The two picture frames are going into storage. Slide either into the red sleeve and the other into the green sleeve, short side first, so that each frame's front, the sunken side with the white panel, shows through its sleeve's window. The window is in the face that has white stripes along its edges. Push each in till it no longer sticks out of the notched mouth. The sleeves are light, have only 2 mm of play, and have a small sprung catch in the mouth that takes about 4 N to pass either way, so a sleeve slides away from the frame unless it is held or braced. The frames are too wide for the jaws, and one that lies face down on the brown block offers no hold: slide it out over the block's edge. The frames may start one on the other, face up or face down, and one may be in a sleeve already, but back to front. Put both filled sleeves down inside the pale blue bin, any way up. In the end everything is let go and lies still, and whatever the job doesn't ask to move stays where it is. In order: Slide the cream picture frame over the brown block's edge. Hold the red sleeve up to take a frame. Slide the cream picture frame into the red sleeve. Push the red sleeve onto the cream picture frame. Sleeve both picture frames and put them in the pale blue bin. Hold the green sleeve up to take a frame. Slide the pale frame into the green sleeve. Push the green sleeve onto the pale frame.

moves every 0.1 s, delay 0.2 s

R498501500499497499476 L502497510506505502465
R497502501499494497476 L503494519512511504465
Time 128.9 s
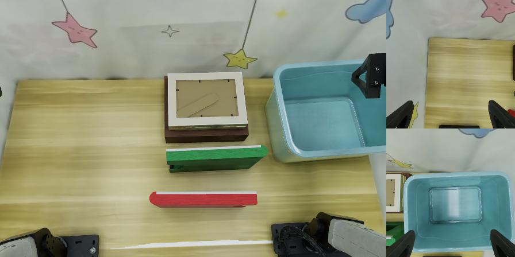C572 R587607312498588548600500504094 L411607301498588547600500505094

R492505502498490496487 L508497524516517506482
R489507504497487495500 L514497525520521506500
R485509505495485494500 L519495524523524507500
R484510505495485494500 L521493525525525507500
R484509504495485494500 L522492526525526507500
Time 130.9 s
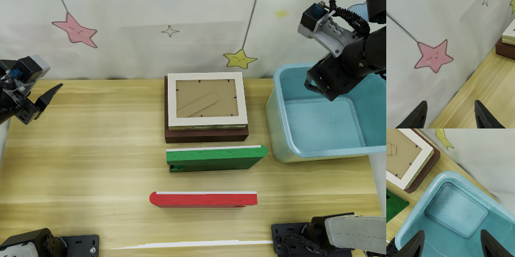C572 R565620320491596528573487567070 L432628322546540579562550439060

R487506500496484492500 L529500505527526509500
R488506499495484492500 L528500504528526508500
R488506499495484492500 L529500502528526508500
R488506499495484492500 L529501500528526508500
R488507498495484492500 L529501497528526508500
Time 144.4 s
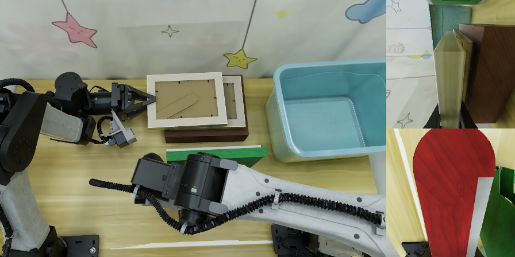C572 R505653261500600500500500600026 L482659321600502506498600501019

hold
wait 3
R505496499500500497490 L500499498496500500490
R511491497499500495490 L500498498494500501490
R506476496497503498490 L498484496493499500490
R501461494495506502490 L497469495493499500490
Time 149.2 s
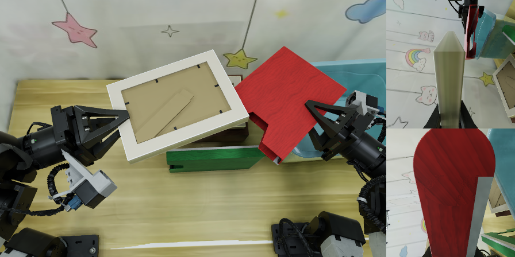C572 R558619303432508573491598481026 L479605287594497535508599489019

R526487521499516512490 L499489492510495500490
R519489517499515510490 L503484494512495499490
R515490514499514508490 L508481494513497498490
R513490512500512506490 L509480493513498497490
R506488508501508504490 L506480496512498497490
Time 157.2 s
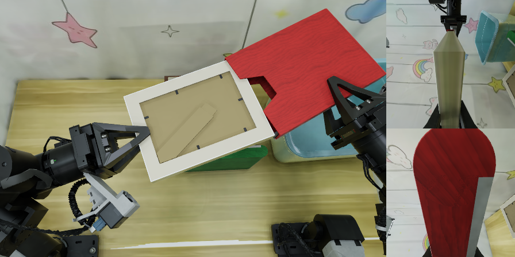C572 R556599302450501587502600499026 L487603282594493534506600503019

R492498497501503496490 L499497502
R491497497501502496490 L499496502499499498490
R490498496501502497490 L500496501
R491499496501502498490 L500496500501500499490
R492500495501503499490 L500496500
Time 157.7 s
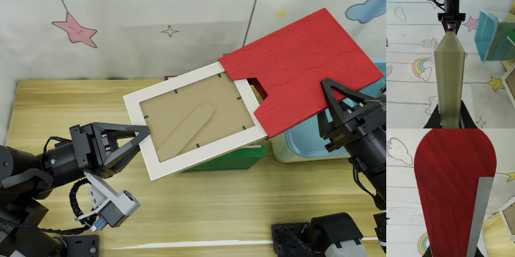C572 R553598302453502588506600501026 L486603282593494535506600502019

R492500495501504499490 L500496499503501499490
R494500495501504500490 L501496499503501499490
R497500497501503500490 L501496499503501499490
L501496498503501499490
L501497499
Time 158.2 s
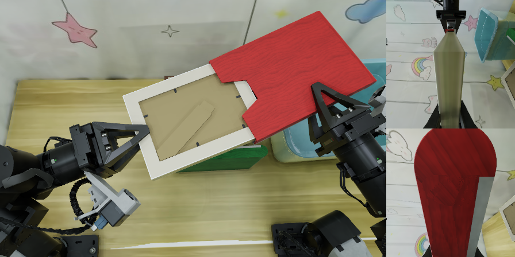C572 R550598300455502589507600501026 L486603283593494536506600502019

L501497499
L500497499
L500497498
L500497498
R500502501 L500497498
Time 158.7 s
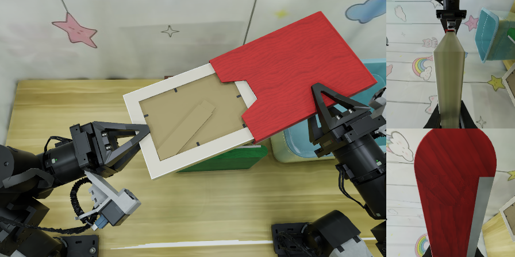C572 R550598299456502590507600502026 L487603283593493536507600502019

R500502501 L500497499
R500502501 L500497499
R500502501 L500497499
R500502501 L500497499
R500502501 L500497499
R500502501 L500497499
R500502501 L500498499
R500502501 L500498499
R500503502
R500503501
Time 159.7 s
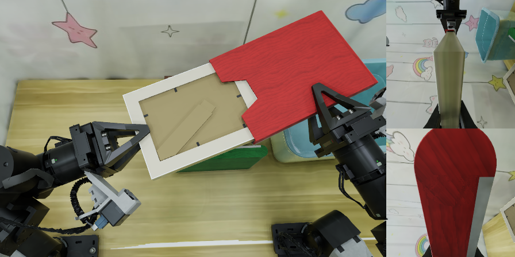C572 R550597299456501590507600502026 L486603283593493536507600503019

R495503499 L503499500
R492502496499501499490 L506499502
R489503495499502499490 L509498503
R489503494 L511498504
R488503494499502500490 L512498505
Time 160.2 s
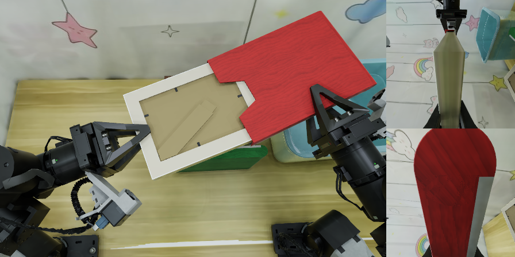C572 R549597298457500590507600504026 L487603283593492535507600505019

R487503494499502500490 L513497505
R485503494 L515496507
R483502494 L517495508
R481502495 L517496509
R480502494499501501490 L517496509
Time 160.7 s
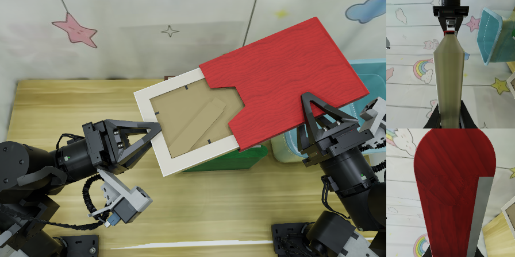C572 R544597295460500592508600504026 L493603284593491535507600505019

R480502494 L517496509
R481502494 L518496509
R482502494 L518496509
R483501494 L517497509
R487500496 L513500508497499502490
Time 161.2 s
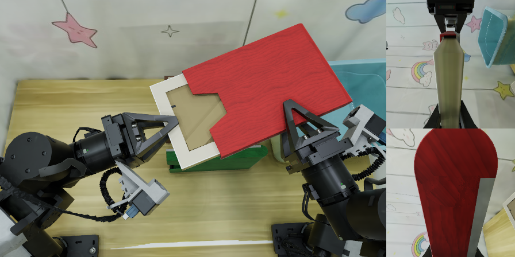C572 R537598292460500592508600504026 L499602287594491534507600505019

R489499497 L511500507497499502490
R491499497 L511501507497499502490
R490500496500501501490 L511501506497500502490
R489500495 L511502506497500502490
R488500495 L511502506497500502490
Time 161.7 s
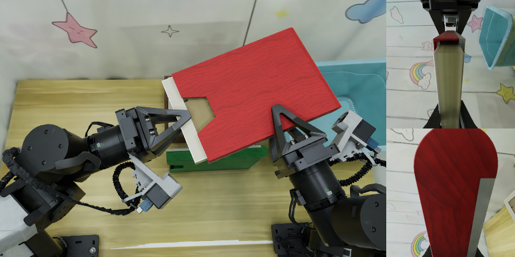C572 R534598290461500592508600504026 L503602289593491535507600505019

R489500495 L512502506497499502490
R491500497 L510502506497499502490
R493500498 L507503505497499502490
R495500499 L505504504497499502490
R497500499 L503504504497499502490
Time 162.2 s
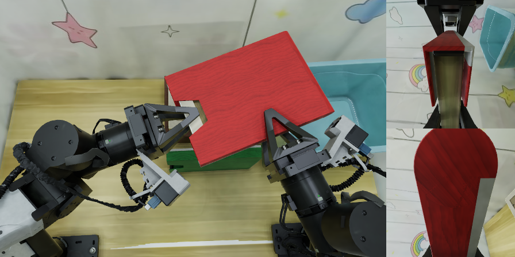C572 R531599289462499592508600504026 L505601289594491534507600506019

R497500500 L503504504497499502490
R497501500 L503504504497499502490
R497500499 L503504503497499502490
R497499499 L502504503497499501490
R497500499 L502504503497499501490
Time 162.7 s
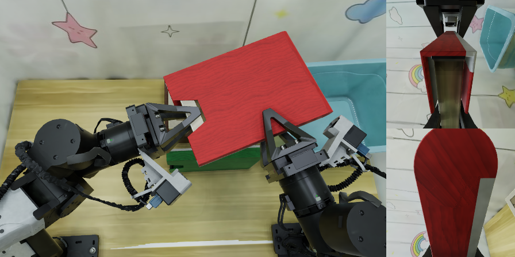C572 R531599289462499593508600504026 L506601289594492534507600505019

R497499499 L502504503497499501490
R497499499 L501504503497499501490
R496500499 L501504503497499501490
R496500499 L501504503497499501526
R496500499 L501504503497499501526
R497500499 L501503503497499501522
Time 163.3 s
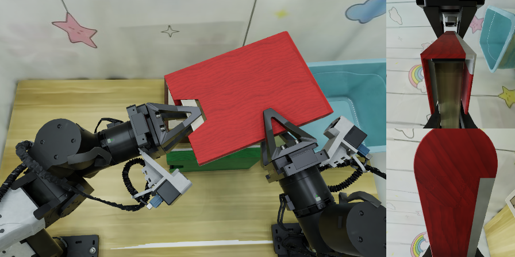C572 R531599289463499593507600504026 L506601290594492534507600505022

R498502499
R498502499500499497490
R498502499500499497490
R496509498498494493490 L497500496499502500535
R495516496496489489490 L494501492499504500535
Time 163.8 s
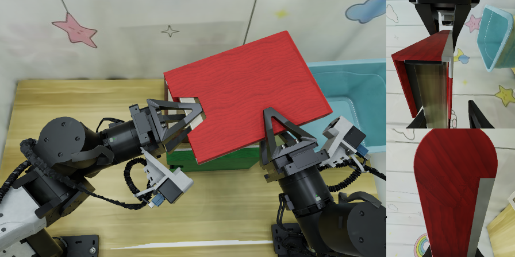C572 R531598289463498593505600504026 L506603290594494535505600503044

R507515503493492488490 L486499491502504499519
R519515510490496486490 L479496490504504497500
R526512513489501488490 L477496490505504497500
R540506517486508490490 L478503492505505498500
R547502516484510492490 L481509495505507498500
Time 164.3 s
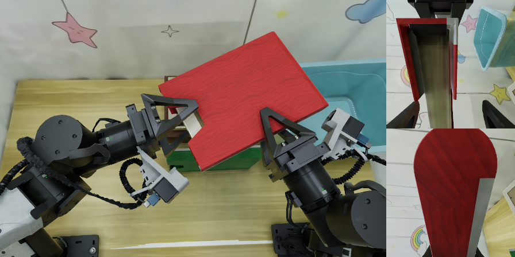C572 R532600291455508589512599497026 L503605290594497535504600500079

R553498516481513492490 L481515499505507499500
R555500514478514491490 L481515500507508499500
R539505507483510492490 L488508497507508498500
R536512505481510491490 L489510497507508498500
R539514505478510490490 L489512498508508499500
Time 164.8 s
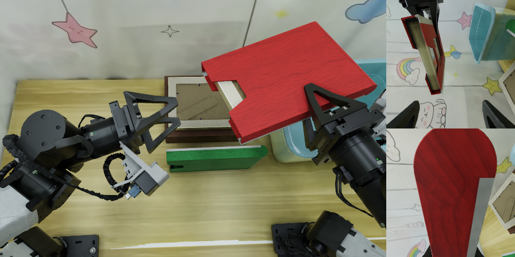C572 R549593298467528590514596475026 L496612295594499533502600498079

R550507507476514490490 L485518504508508500480
R556501506478516490490 L484521505507508500480
R552505500477512489490 L484521504508509500489
R550511497475510489490 L484520502509509500500
R551515496474510489490 L483520502510509501500
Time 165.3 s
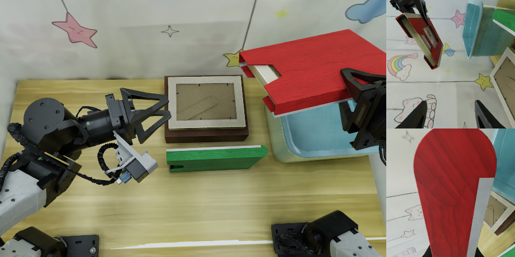C572 R564592302481551584512586450026 L492620301595502530500600495060

R551518496473509489490 L483522501510509501500
R549524494472508490490 L483524501510510501500
R548527491472506491490 L483525501510510501500
R542533487472505492490 L482525501510509501500
R538538486472504493490 L482523501510509501500
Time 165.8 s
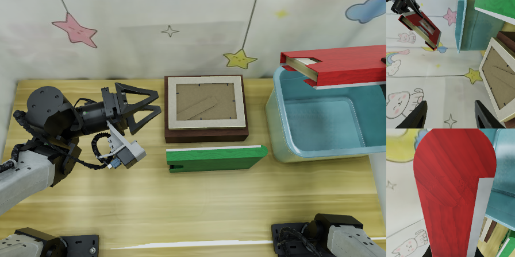C572 R584596307496577564506564424026 L485634309597504526497600494060

R530545486471502494490 L483520501510509501500
R527548486471501495490 L483519501510509500500
R521536484477501495490 L488507499512508500500
R519539483478501494490 L489505499512508499500
R517544481477501494490 L490504498512508499500
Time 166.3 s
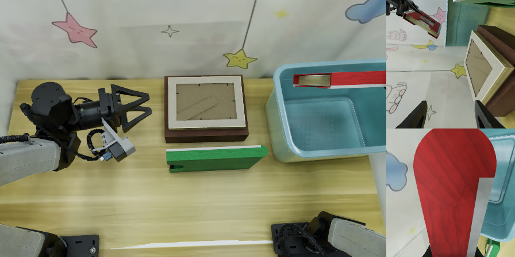C572 R592608310496590544504545411026 L479645313597506523496600491060

R518549481475501494490 L489507499511507499500
R518555482474501494490 L487510499510507500500
R519556483475501493490 L487510499511507500500
R519557482477500493490 L486512501510507500500
R518542482481500493490 L489508497509507500500
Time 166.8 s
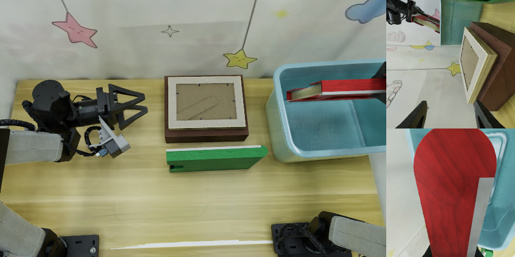C572 R592622310493596528505528404026 L476650316598505519496600494060

R517541480483500493490 L488510498508507499500
R515538478484500493490 L488511498508506499500
R514541475483500493490 L486515500507506499500
R513537474483500493490 L488512498506505499500
R513532474484500493490 L489508498507505499500
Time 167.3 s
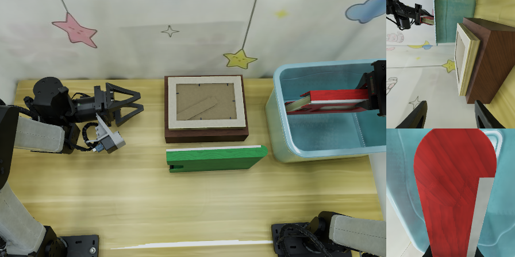C572 R593636311492598518505519402026 L473657319598505517496600494060

R514528472485500493490 L490507497507505499500
R513526471485500493490 L490507496506505500500
R512524470485500493490 L491506495505504500500
R512519471486500493490 L493503493505504500500
R512518470486500493490 L493506493502504499500
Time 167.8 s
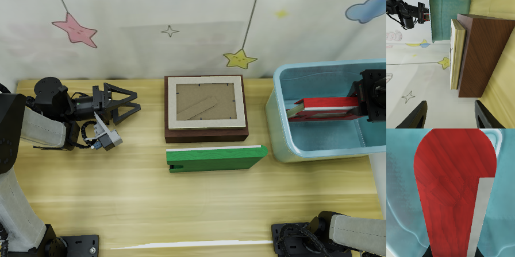C572 R593643310492599515505516401026 L470661322599504517496600498060

R512518469485499494490 L492508494502504499500
R511520467485499494490 L492508495502504499500
R511519467485499494490 L492505495503504499500
R511516468485500494490 L494501493503504500500
R511512469486500494490 L494500492503504500500
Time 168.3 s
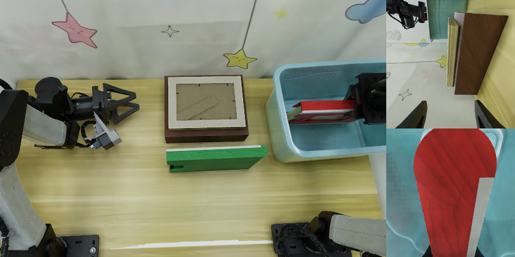C572 R593646310492599514505514401026 L469664323599504516497600496060

R512511470486500493490 L495500491503504500500
R512511470486500494490 L495498491503503499500
R512511469486500494490 L495497492503503499500
R510510471487500494490 L495497492503503499500
R508506476489500495490 L496499492502503499500
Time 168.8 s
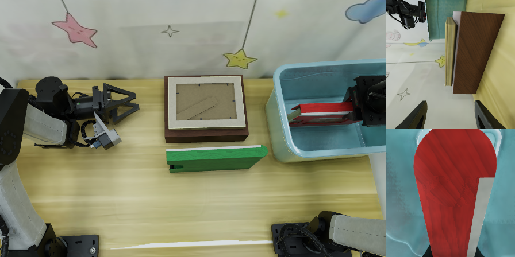C572 R594648308494599511506512401026 L469664323599504516497600497060

R506503480491500496490 L498500493502503500500
R503500484493500498490 L499501494
R501500489495500499490 L500502495
R499500493497500500490 L500502497
R499500497 L500502498
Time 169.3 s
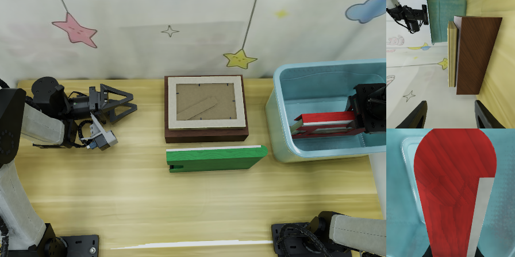C572 R596649303498600504507504400026 L468663322599503513497600501060

hold
hold
hold
hold
L500498501
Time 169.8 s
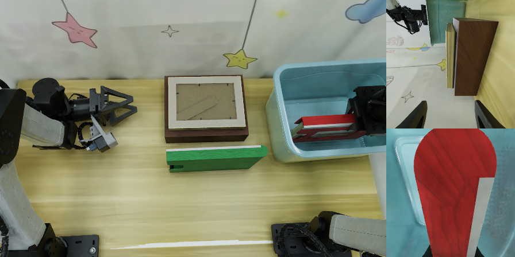C572 R596649302498600502507502400026 L468664321599503512497600499060

L500498501
L500497502
L500497501
L500497501
L500497501
L500497501
L500498501
hold
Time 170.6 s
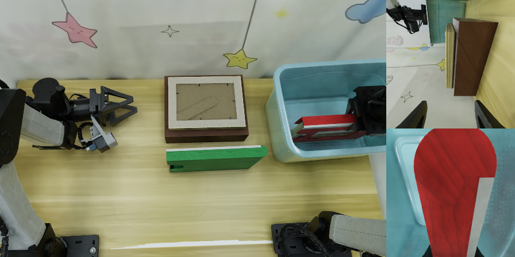C572 R596649302498600502507502400026 L468664321599503512497600499060

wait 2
R500504502499500499490
R502509504498500497490
R503511505497500497490
R504512507497500498490
R504510507498501498490
R504507507
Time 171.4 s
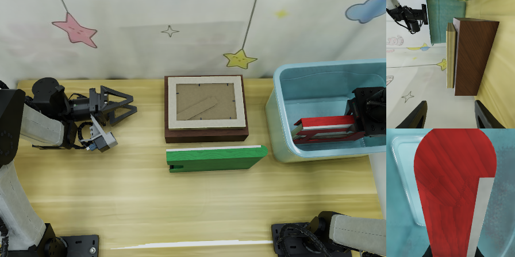C572 R596651302498600499507499400026 L468664321599503513497600499060

R503504506500501498531
R503504505499501498531
R503504505499501498526
R503504505
R503504505
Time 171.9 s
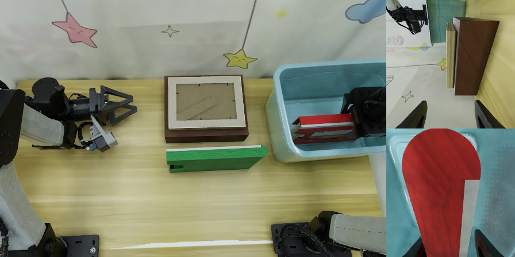C572 R596651302498600499507499400055 L468664321599503513497600499060

R503502505
R502494504504500498500
R502485503507500497500
R501471503513500496500
R501457502519500495500
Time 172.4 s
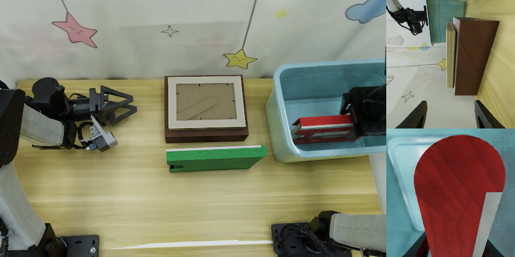C572 R597652303499600498507498400055 L468664321599503513497600499060

R500461502517500496500
R500473502512500497500
R500488502505500499500
R500495501
R500495500
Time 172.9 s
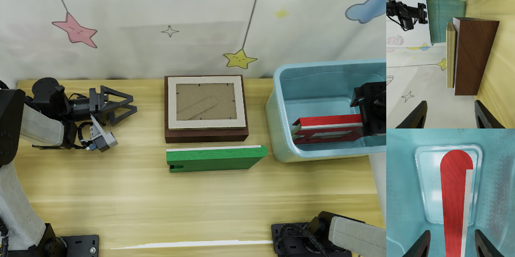C572 R597643304504599513507513401055 L468664321599503513497600499060

R500495501
R500495501
R500495501
R500496500
R500497499
R500497499
R500498499
hold
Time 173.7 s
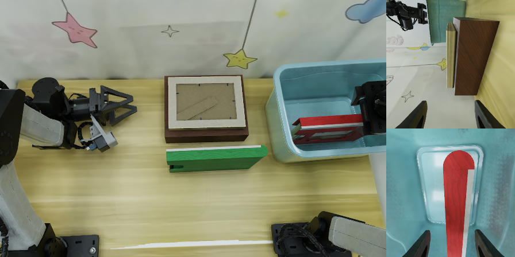C572 R597642304504599514507514401055 L468664321599503513497600499060

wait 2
R498492499502496499500
R497484499505492497500
R492477500507484495500
R486475501507478494500
R482480502504474494514
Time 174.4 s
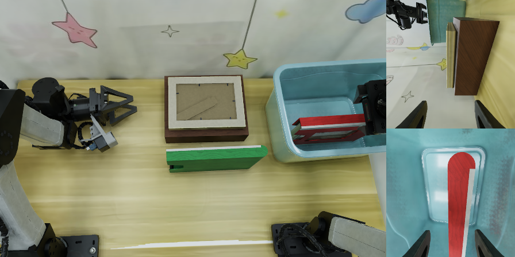C572 R596636305506597522514521403055 L468664321599503513497600499060

R481485502501473493514
R481490502499472493508
R481491502499471493500
R482493503498472493500
R481494503498472492500
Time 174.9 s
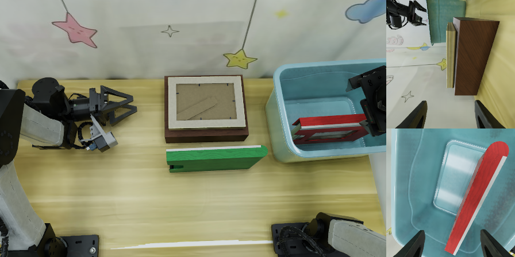C572 R589630307504596528543524413069 L468664321599503513497600499060

R481496504497471492500
R481499504496471492500
R482502505495472492500
R481504505495472492500
R481504505495471491500
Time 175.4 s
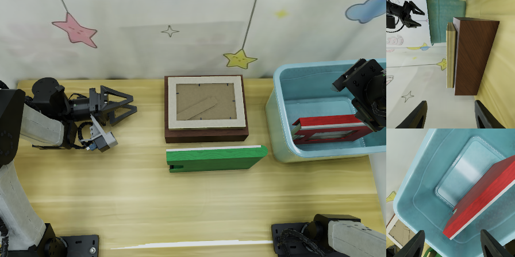C572 R580625308501596529574519435069 L468664321599503513497600499060

R480504505495471491500
R480504506495471491500
R480505506494472491500
R481506506494472491500
R481507505494472491500
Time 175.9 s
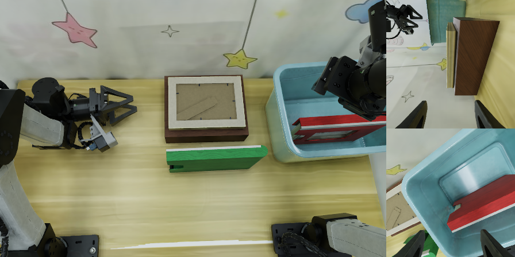C572 R571624311499596527593511464069 L468664321599503513497600499060

R481508505495471491500
R480508505495471491500
R480508505495471491500
R480509506494471491500
R481510506494471491500
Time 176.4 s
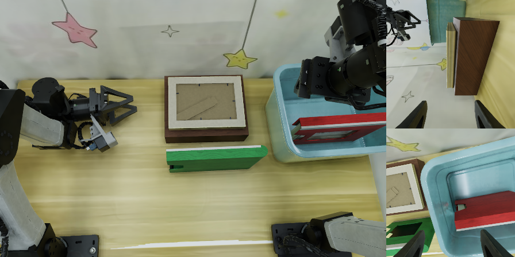C572 R562624312498597524600502497069 L468664321599503513497600499060

R481511505494471491500
R481511505494471491500
R481511505494471491500
R482512505495471491500
R482513504494471490500
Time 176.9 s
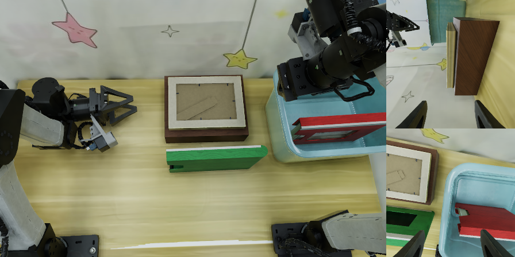C572 R554625315498598521595495531069 L468664321599503513497600499060

R483514504494471490500
R483515506494471491500
R485517505494471491500
R486517505494471491500
R486517505494470490500
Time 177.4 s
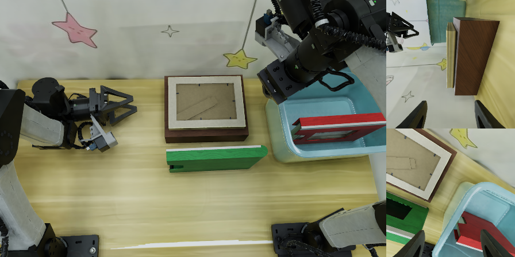C572 R548626317500598518581490558069 L468664321599503513497600499060

R486518506494470490500
R488520506493470490500
R490521506493470490500
R493522506492470490500
R494523506492470490500
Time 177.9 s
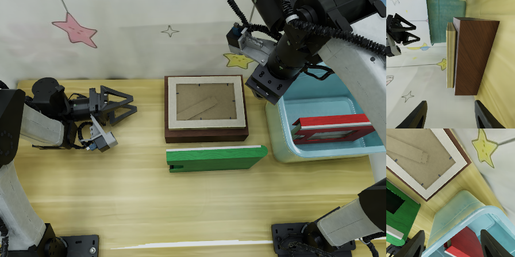C572 R542630320503599515556486582069 L468664321599503513497600499060

R497524506492470490500
R498525506491470490500
R500524506491471490500
R500523506491474491500
R502522505492478491500
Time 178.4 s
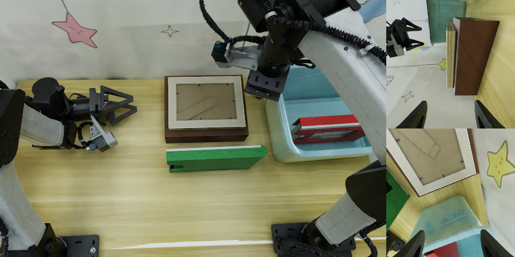C572 R541636323508599511522488597069 L468664321599503513497600499060

R502518502493484493500
R502517502494488494500
R502518502493490495500
R502520503493490494500
R502521503492491494500
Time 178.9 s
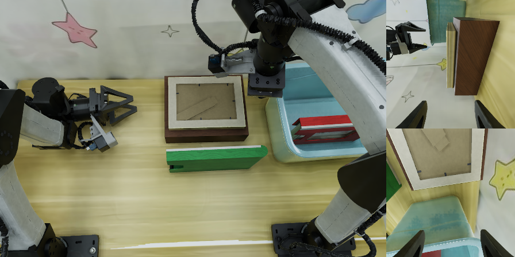C572 R541638324511599509506490599069 L468664321599503513497600499060

R502518502493493495500
R502515501495495496500
R502513499495497497500
R501512499495498497500
R501512499495498497500
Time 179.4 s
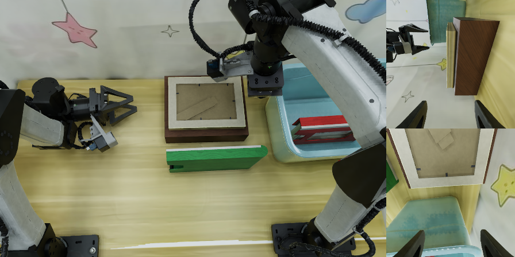C572 R541640325513599508499492600069 L468664321599503513497600499060

R501512499495498497500
R501511498496499497500
R502508498497499498500
R502504497
R502502497
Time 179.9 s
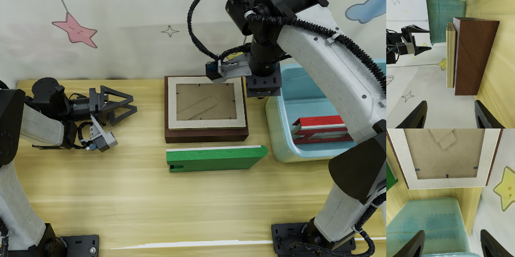C572 R541643325515599505498495600069 L468664321599503513497600499060

R501502497
R502502497
R502502498
R501502498
R501502498
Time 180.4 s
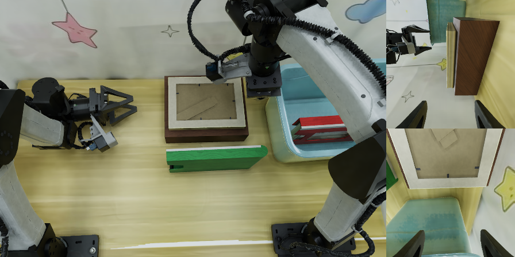C572 R541643325515599505497496600069 L468664321599503513497600499060

R501502498
hold
hold
hold
hold
R497505507502500501500
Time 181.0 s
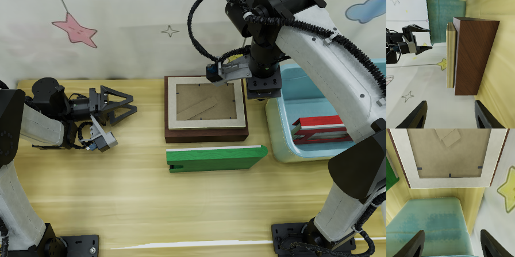C572 R542643324516599504497497600069 L468664321599503513497600499060

R494511513503500503500
R494526513502500502500
R495538512
R496541511501500501500
R496538510502500502500
R496533510502500502500
R498527506
